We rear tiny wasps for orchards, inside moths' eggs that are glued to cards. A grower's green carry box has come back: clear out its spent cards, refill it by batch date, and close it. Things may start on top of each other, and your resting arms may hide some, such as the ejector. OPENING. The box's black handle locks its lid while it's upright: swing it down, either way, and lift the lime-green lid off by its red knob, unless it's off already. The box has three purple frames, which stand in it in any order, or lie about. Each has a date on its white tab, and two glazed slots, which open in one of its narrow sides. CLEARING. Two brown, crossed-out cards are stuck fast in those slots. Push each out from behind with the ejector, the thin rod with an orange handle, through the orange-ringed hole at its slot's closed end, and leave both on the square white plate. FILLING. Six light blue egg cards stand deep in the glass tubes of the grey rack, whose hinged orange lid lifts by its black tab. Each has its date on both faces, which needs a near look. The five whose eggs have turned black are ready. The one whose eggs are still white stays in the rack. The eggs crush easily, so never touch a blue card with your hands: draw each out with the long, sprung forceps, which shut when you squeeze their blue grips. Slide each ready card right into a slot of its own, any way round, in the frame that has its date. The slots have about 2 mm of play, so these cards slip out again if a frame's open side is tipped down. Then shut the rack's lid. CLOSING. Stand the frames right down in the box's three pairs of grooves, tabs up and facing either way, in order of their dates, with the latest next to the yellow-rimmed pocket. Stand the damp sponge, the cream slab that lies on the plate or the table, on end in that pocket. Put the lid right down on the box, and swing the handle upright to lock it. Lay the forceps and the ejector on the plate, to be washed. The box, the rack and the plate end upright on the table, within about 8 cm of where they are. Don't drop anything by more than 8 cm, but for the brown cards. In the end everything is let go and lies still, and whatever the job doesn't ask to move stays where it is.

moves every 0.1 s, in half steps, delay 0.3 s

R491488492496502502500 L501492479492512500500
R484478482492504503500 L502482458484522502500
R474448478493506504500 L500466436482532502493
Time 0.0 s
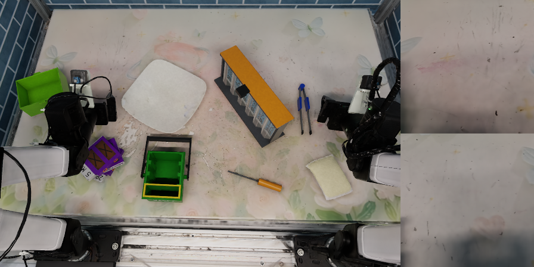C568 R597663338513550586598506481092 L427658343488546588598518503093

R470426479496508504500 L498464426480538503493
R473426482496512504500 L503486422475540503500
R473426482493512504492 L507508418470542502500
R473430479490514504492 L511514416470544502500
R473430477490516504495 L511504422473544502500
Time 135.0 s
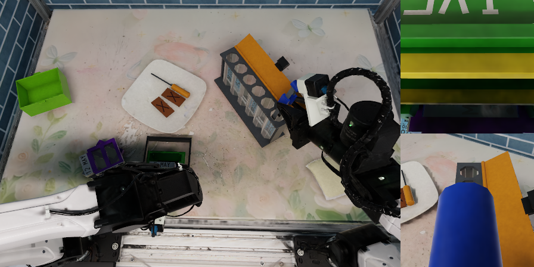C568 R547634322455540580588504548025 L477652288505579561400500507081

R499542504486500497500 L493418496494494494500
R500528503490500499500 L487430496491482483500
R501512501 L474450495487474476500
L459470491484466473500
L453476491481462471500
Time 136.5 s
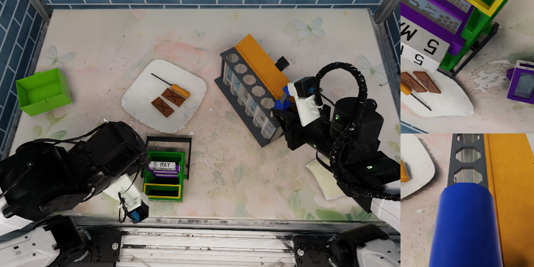C568 R547643323456550575588507547025 L458638289505589545416528454081

L466502484478468465500
L470500485478470465500
L473502485480472466500
L474502486481474465500
L474502486482474464500
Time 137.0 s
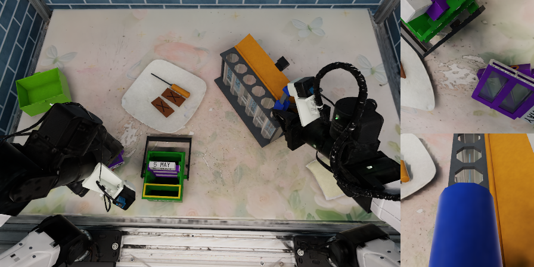C568 R547643322456550575588507547025 L447638289509592538438535430081

L476500488484476465500
L479500488485476464500
L480500489485478464500
L479502491485476464500
L480502495487476465500
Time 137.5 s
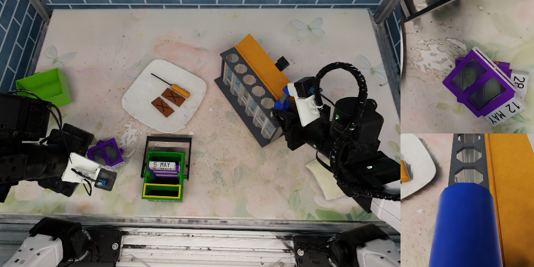C568 R547643322456550575588507547025 L437638289516593532467536413081

L479502496488474463500
L479500499489474465500
L479498502492474465500
L486496503494478469500
L490492504498482473500
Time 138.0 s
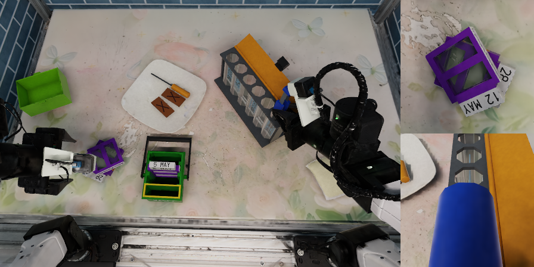C568 R547643322456549575588507547025 L427641289524593528498529404081

L496488504501486476500
L497488506502490480500
L500488506501492482500
L502488507501492484500
L500486506501492484500
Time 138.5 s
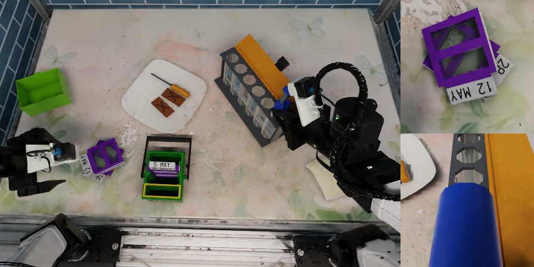C568 R547643322456549575588507547025 L421644290530592525517521404081

L499486507503490486500
L500484508504492487500
L506482508505496489500
L510480510507498490500
L510480510507500490500
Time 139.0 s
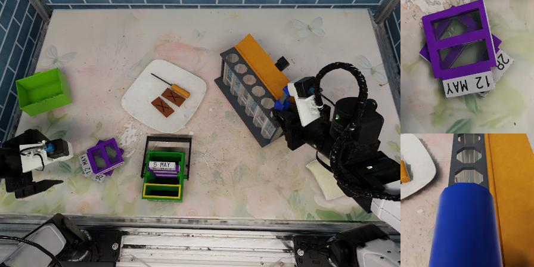C568 R547643322456549575588507547025 L418645289533591524524517404081

L511480508507500490500
L511480508507500490500
L510482507507502493500
L509488503503502494500
L506494500
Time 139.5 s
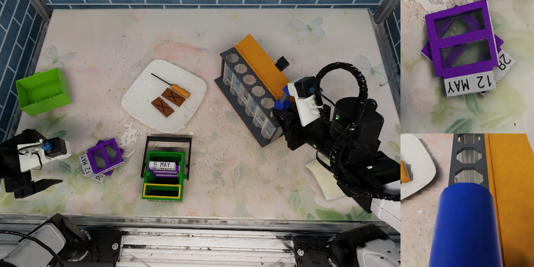C568 R547643323456549575588507547025 L418644290534590526526517405081

L504498498
hold
hold
hold
hold
